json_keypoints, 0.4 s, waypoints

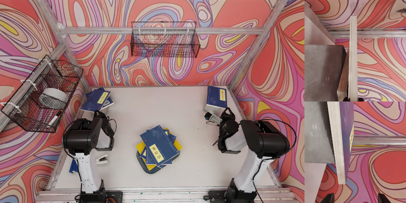R 431 -394 109, 92 -40 -5, 4 -1 100, 46. L 438 402 101, 82 57 -3, 2 2 100, 9. Camera -51 66 798, 64 -1 -77, -1 -100 0
{"right": {"points": [321.0, -346.7, 114.1, 429.6, -393.8, 75.6, 432.5, -394.6, 141.7]}, "left": {"points": [340.0, 333.3, 104.6, 438.6, 402.3, 115.7, 438.1, 401.7, 86.9]}}

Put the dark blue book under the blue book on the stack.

{"right": {"points": [320.9, -346.6, 114.0, 429.6, -393.8, 75.7, 432.4, -394.5, 141.8]}, "left": {"points": [329.5, 325.0, 139.3, 428.4, 393.5, 144.7, 427.8, 393.0, 124.7]}}
